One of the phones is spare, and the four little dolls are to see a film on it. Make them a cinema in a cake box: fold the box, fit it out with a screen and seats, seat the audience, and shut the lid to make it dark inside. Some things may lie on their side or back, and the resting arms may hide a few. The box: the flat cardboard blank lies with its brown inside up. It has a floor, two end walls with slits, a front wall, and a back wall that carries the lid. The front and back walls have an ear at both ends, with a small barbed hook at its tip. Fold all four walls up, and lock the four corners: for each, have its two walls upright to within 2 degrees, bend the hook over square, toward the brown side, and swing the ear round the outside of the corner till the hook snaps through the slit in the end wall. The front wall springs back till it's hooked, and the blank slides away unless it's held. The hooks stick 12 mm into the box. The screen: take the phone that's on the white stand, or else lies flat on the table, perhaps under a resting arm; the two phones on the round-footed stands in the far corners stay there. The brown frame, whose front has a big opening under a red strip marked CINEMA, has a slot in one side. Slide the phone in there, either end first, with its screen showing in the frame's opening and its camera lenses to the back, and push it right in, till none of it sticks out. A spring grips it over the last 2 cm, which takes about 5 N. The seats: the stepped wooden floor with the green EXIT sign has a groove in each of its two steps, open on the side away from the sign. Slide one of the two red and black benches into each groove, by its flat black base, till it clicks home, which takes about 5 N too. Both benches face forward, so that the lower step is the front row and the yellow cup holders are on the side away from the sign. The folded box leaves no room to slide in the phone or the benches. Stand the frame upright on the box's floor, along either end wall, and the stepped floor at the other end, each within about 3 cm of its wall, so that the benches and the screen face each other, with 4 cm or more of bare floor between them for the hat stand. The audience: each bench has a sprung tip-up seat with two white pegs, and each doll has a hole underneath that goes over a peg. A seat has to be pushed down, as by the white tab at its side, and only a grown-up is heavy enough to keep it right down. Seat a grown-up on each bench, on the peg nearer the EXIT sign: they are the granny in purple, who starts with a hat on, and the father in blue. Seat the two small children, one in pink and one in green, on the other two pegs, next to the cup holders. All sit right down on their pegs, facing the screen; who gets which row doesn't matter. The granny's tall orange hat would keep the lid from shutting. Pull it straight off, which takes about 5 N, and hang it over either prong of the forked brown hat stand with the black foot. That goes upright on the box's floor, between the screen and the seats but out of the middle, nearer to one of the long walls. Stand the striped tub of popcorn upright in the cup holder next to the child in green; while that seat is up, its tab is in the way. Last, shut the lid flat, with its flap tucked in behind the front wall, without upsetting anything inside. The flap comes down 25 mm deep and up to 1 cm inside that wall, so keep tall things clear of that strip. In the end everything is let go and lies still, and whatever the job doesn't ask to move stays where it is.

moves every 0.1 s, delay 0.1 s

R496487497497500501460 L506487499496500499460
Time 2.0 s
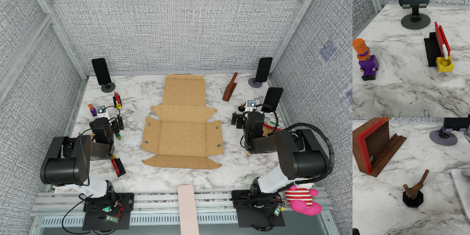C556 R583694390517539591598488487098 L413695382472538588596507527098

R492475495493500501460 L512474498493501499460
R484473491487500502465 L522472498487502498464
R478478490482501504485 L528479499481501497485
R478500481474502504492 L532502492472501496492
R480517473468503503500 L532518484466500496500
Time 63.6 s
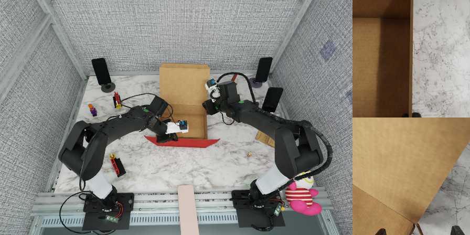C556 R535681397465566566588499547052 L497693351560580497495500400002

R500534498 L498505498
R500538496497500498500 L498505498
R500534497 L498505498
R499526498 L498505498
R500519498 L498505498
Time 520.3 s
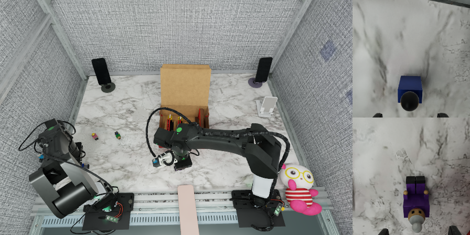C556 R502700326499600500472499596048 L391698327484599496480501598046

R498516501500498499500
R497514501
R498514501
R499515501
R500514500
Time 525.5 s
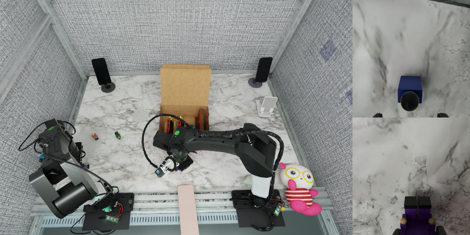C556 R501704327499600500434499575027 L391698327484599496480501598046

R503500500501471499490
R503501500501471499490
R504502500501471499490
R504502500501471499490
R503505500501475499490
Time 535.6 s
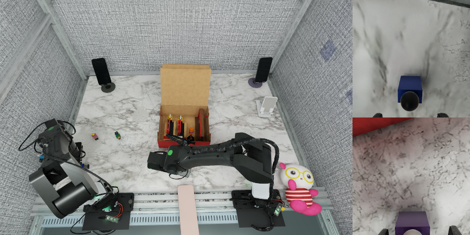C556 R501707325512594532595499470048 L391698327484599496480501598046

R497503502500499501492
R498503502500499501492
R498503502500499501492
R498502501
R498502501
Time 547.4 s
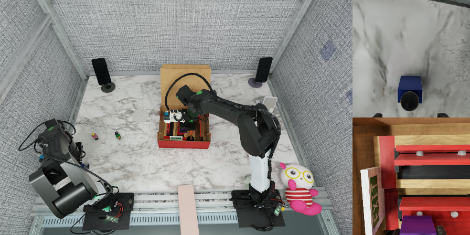C556 R504698369468595501504500600027 L391698327484599496480501598046

R497502502
R497502502
R497502502
R498502501
R498502501
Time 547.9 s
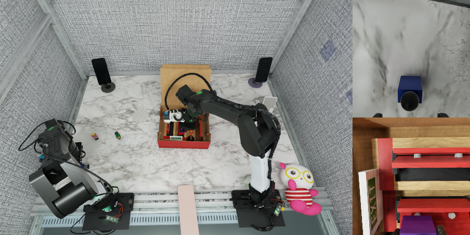C556 R503698370468595502504499600027 L391698327484599496480501598046

R499502500
R499502500
R499502500
R499502500
R499502500
R499502500
hold
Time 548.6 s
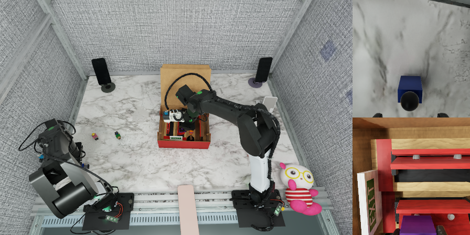C556 R503698370468595502504499600027 L391698327484599496480501598046

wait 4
R499500501
R499501500
R499502500500499500490
R499503500
R500505500
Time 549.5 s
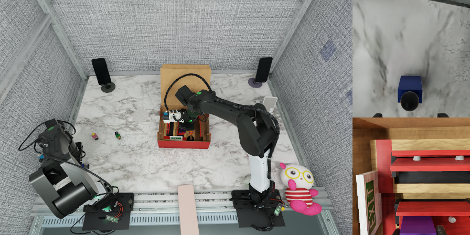C556 R503699370468595502503499600027 L391698327484599496480501598046

R501505500
R502505501
R503506500
R504509500
R505511499
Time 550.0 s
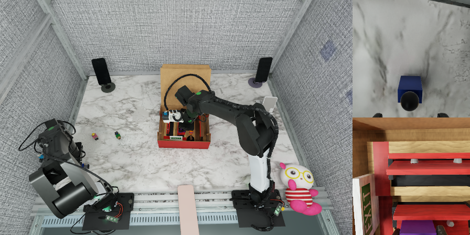C556 R502699371467594503503498600027 L391698327484599496480501598046

R506511498
R506510497
R505508497
R505508497
R505507497
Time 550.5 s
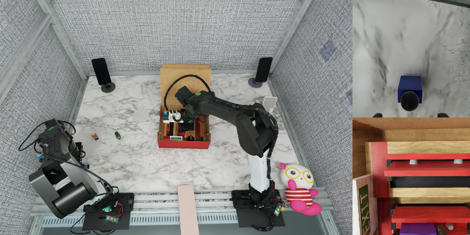C556 R502700371467594503503498600027 L391698327484599496480501598046

R505508497
R505507497
R505507497
R504507497
R505507497
R505507497
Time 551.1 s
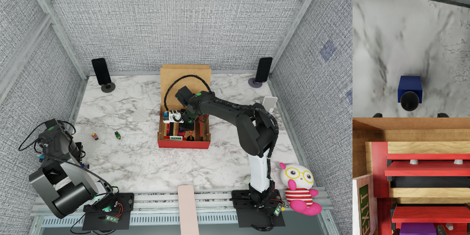C556 R502700371466594503503498600027 L391698327484599496480501598046

R505507497
R504507497
R503504496
R502502496
R502499496
R502496496
R501494497
R501492497
R503492498
R506493499
R504493500
R504493499
R503493499
R503493499
R503493499
R503493499
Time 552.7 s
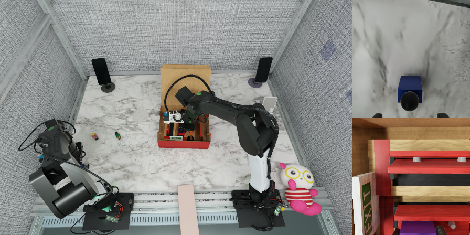C556 R503700370467594502502499600027 L391698327484599496480501598046

R503493499
R501493501
R500493502
R499494502
R499496502
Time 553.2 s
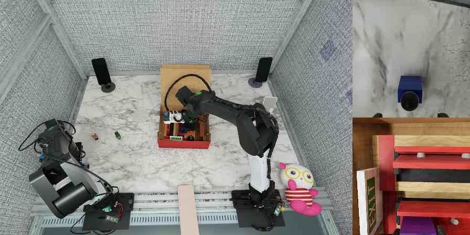C556 R503700369469595500502501600027 L391698327484599496480501598046

R499496502
R499496502
R499496502
R498496502
R498496502
R498496502
R498496502
R498497502
R499497502
R499499501
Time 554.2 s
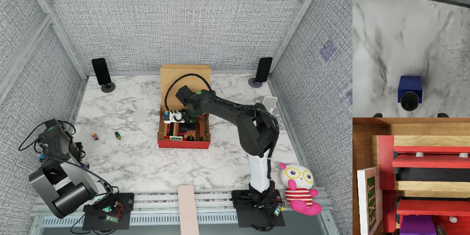C556 R503699369468595500502500600027 L391698327484599496480501598046

hold
hold
hold
hold
hold
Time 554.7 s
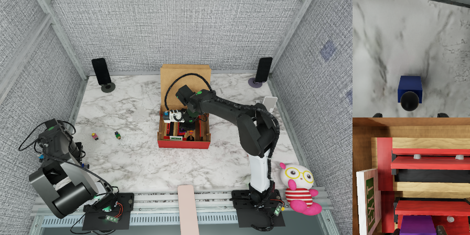C556 R503699370468595501502499600027 L391698327484599496480501598046

R500502499500501500490
R500503499
R500504499499502500490
R501506497
R502508497
R503509497
R504511496498502499490
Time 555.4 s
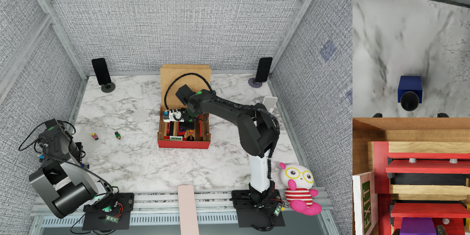C556 R502698371467594503503498600027 L391698327484599496480501598046

R505513495497502498490
R505513495497502498490
R504512496498502499490
R504512496498502499490
R505511496497502498490
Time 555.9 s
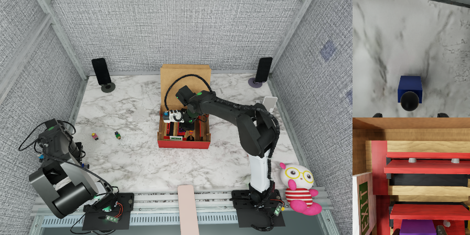C556 R503700371467594503503497600027 L391698327484599496480501598046

R504509496497502498490
R504508496497502498490
R504508496497502498490
R504508496497501498490
R504508496498501498490
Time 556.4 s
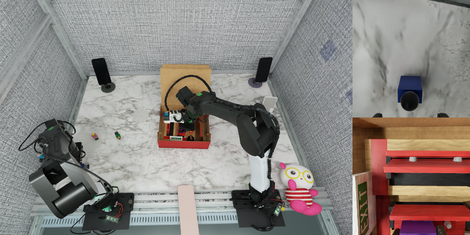C556 R503700370467594503503498600027 L391698327484599496480501598046

R504508496
R503507497
R503507497
R503507497
R503507497
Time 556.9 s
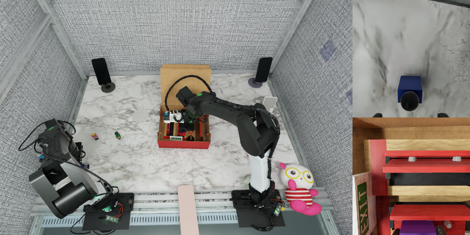C556 R503700370466594504504498600027 L391698327484599496480501598046

R503507497
R503507497
R503507497
R503507497
R503506497
R503507497
R503507497
R503506497
R503507497
R503506497
R503506497
R503507497
R502503496
R501500496
R500497496
R500494496
R498493497
R497492498
R497492499
R495492500
R492490503
R491489503
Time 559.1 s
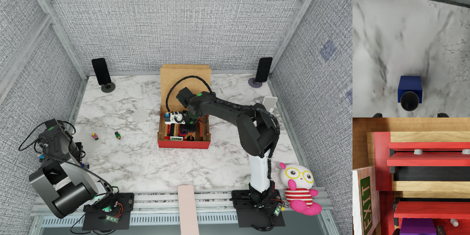C556 R505701369470595501505501600027 L391698327484599496480501598046

R491489503
R492490503
R494493503
R496497503
R497498502
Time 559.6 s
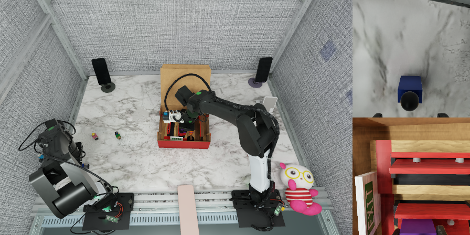C556 R503699369469595502505500600027 L391698327484599496480501598046

R497499502
R498499502
R498499501
R498499501
hold
R498499501
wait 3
R498501500
R499502500
R499504500
R499505500
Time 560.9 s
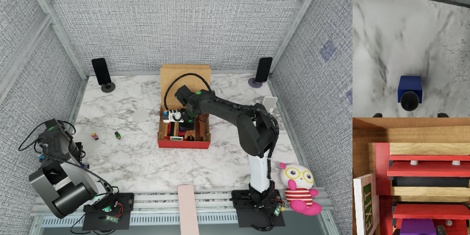C556 R503698370469595502505499600027 L391698327484599496480501598046

R500506500
R501507500
R502509499
R504510499
R505511498
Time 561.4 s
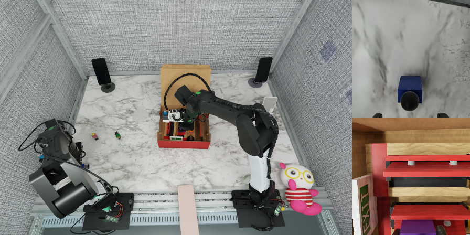C556 R502699371468595503505498600027 L391698327484599496480501598046

R506513498
R506512497
R506511497
R506510496
R506510496
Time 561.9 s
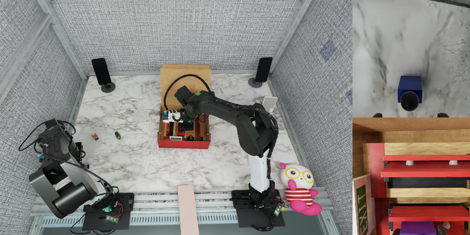C556 R502700371467594504505498600027 L391698327484599496480501598046

R506510496
R506509496
R505507496
R505507496
R504507496
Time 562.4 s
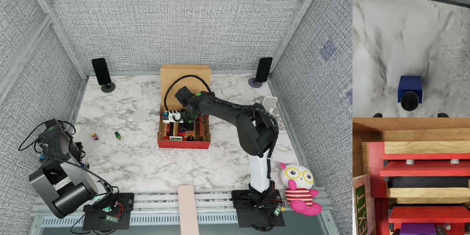C556 R502700371467594504505498600027 L391698327484599496480501598046

R504507496
R505507496
R505507497
R505507497
R504507496
R504507496
R505507496
R505507497
R505507497
R505507496
R504507496
R504507496
R504504496
R503502496
R502500497
R501497497
R501495498
R500492498
R503493499
R505493500
R505493500
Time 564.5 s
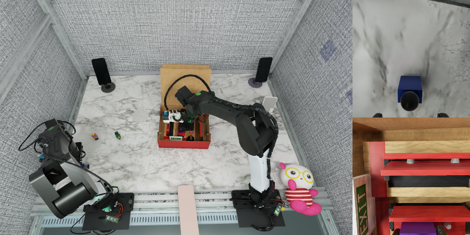C556 R502700370467594503505499600027 L391698327484599496480501598046

R503493500
R502493499
R502493500
R502493500
R502493500
R502493500
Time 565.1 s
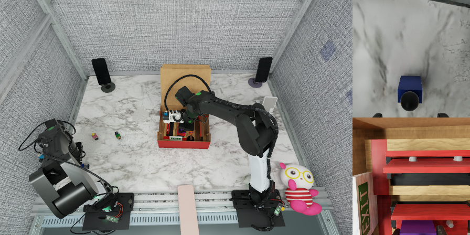C556 R503700370468595502505500600027 L391698327484599496480501598046

R501494501
R501496501
R500496502
R500497502
R500497502
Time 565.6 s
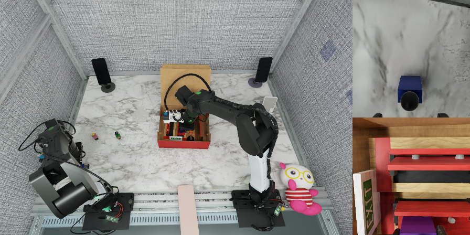C556 R503699370469595501504500600027 L391698327484599496480501598046

R500498502
R500498502
R500498501
R500498501
R500498501
R499498501
hold
R499498501
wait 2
R499500500
R498501499
R498502498
R498503498
R499505498
R500506498
R501508498
R502510496
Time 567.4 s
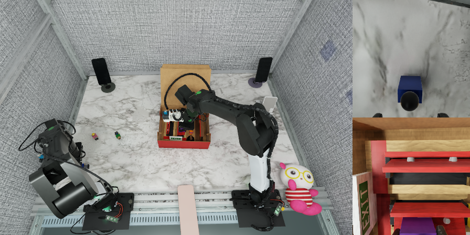C556 R502699371468595503504499600027 L391698327484599496480501598046

R503512495
R504514494
R503512494
R503509495
R503508495
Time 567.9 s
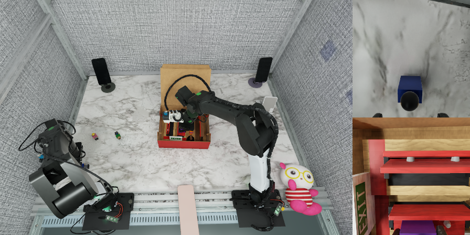C556 R502700371467594503504498600027 L391698327484599496480501598046

R503508495
R503508495
R503507495
R503507495
R503507496
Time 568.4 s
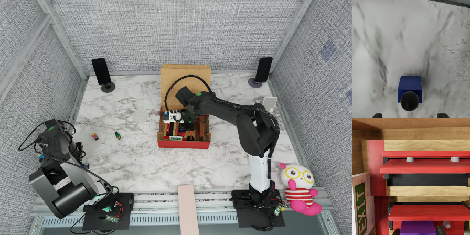C556 R502700371467594504504497600027 L391698327484599496480501598046

R503507496497500498490
R503507496497500498490
R503507496
R503507496
R503507496
R503507496
R503506496
R503506496
R502506497
R501506497
R501505497
R502505498
R502505498
R502505498
R501505498
R502505498
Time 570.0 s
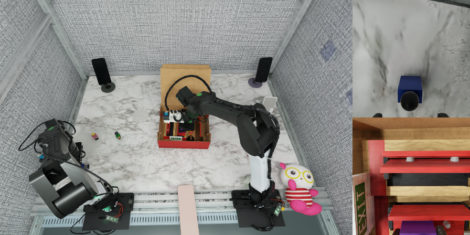C556 R502700371466594504504498600027 L391698327484599496480501598046

R502505498
R502505498
R502505498
R502505498
R502505498
R502505498
R502505498
R502505498
R502505498499500499514
R502505498499500499509
R502504499499500499506
R496490505503500503500
R494487507504500504500
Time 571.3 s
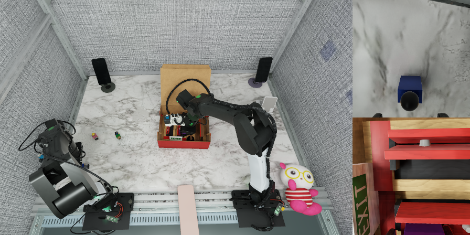C556 R505705368470595498504503600036 L391698327484599496480501598046

R493487507504500504500
R493487507504500504500
R493473507504500504500
R494459507504500504500
R493446507505500504500
R492436509506500505500
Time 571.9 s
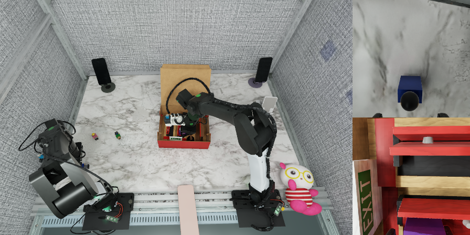C556 R505703367472596496504505600036 L391698327484599496480501598046

R491444509507500506500
R493455508507500506500
R494465507507500506500
R493467509508500507500
R490466511509500508500
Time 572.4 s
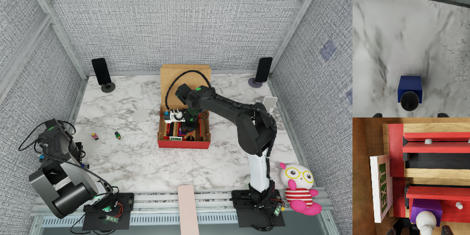C556 R506697367474596494505508600036 L391698327484599496480501598046

R489466513510500509500
R489468512509500508500
R491474510508500507500
R494486507505500504500
R497499503
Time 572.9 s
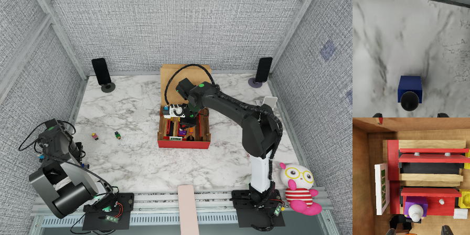C556 R504688369468595501504500600036 L391698327484599496480501598046

R499504501
R500505501
R500505501
R501505500
R501505500
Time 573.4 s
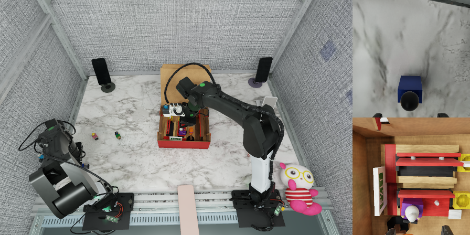C556 R503687370467594503504499600036 L391698327484599496480501598046

R501505500
R501505499
R501505499
R501505500
R501505500 L498508499
R501504500 L498514499
R501503499 L498518499500501500500
R501502499 L497517499
L496514500500502501500
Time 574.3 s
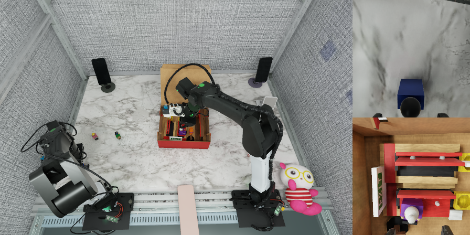C556 R503688370468595502504499600036 L391701326485599496480501598046

L496513500
L497513499
L497513499
L497511499
L497510499
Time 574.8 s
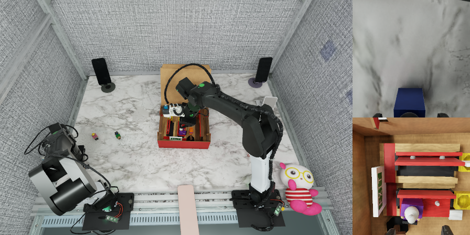C556 R503688370468595502504499600036 L391705327484599497482501598046

L497509499
L498508498
L498506498
L498505497500501500492
L499504497499500500492
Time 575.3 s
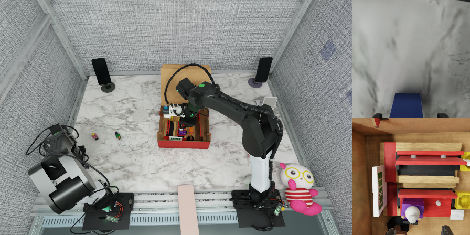C556 R503688370468595502504500600036 L390706327483599497482500598045

L499504497499500500492
L500504498
L500504498
L500503498
hold
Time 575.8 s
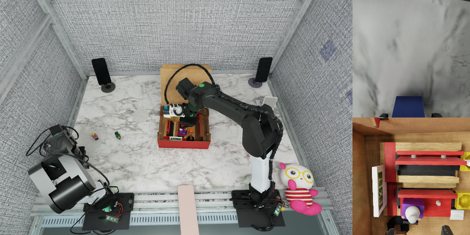C556 R503688370468595502504500600036 L391707327484599497482500598037

hold
L499500499500500500492
L499500499500500500492
L500500499500500500495
hold
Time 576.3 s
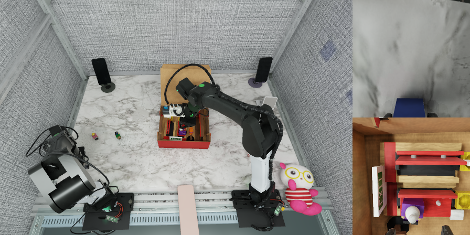C556 R503688370468595502504500600036 L390708326483599497482500598029

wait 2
L500499500500500500492
L500499500500500500492
L500499500500500500484
L500499500500500500485
L500499500500500500492
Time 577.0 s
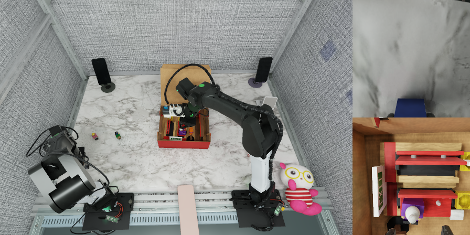C556 R503688370468595502504500600036 L390708326484599497482500598025

L500499500500500500492
L500499500500500500492
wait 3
R503485499500502500500 L500493500500498500490
R507470498500503500500 L500486501500496500490
R507468498500503500500 L500485501500496500490
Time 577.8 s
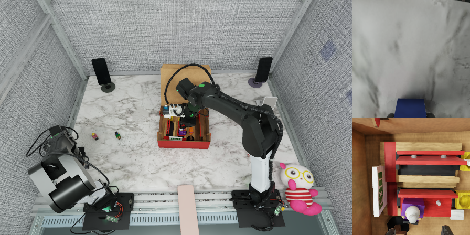C556 R504688369469595501504500600036 L390707326484599496482501598025

R517466494502508501500 L499487503501491501490
R531470489502513500500 L498491503502487501490
R540474486501517499500 L498493503502484501490
R544478487501519499505 L498494504502482501490
R544484488501520499505 L497495504501481501490
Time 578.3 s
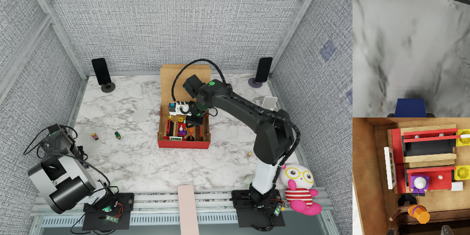C556 R513678365469595507517498599037 L391705325485599494469501595025

R543489488501519499500 L497497503501481500490
R542490489502520500500 L498497503501480500490
R541491490502520500500 L499497503501480500490
R540492491503520501500 L499497503500480501490
R540493491503520501500 L499497503500480501490
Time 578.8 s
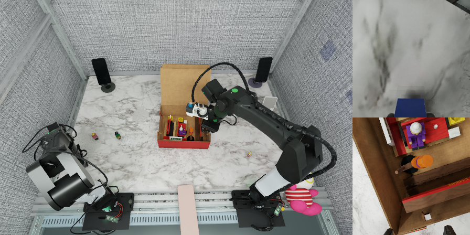C556 R529676358473595513537497593040 L390705326487599492451500587025

R541495491503520502500 L499498503500480501490
R539496491503519502500 L499498503500481501490
R539496491504519502500 L499500503500483501490
R540497491504518502500 L500503502500485501490
R540498491504518502500 L500504502499487500490
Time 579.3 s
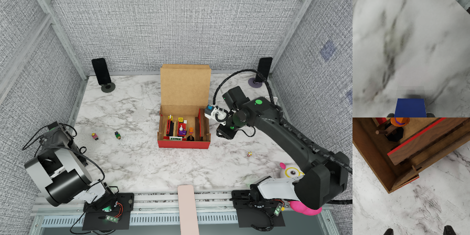C556 R547675351476594524560495580040 L389705326489599489432500573025

R540501490503518503500 L499505503500491501490
R539505489503519503500 L499506504500495501490
R535507490502517503500 L498506504501497501490
R532512490503516504500 L500505503
R530517492503516505500 L501504502
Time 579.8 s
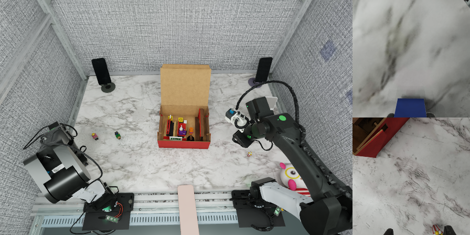C556 R562677346481593533576493565040 L389707327489599488427500569025

R526519492503515505500 L502504500
R523520495505514506500 L502504500
R521521498506513507500 L502504500
R520523499506512507500 L503503499
R511514503506507505500 L502502499
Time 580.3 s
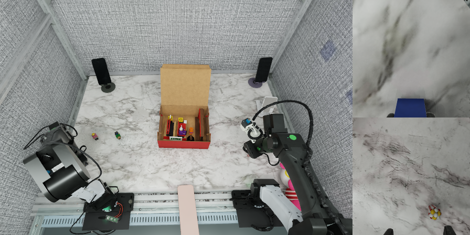C556 R576689339487591539591496541040 L389708327489599488427500568025

R507509505506504505500
R506507506507503505500
R509509504506504504500
R506507504505502504500
R504504505505501503500
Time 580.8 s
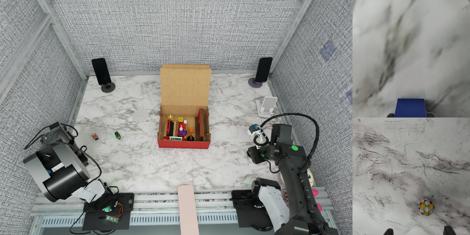C556 R581694337488590543595497532040 L389708327489599488426500568025

R503502506505500503500
R502503504504500503500
R502502504504500503500
R502502504505501503500
R502502504504500503500
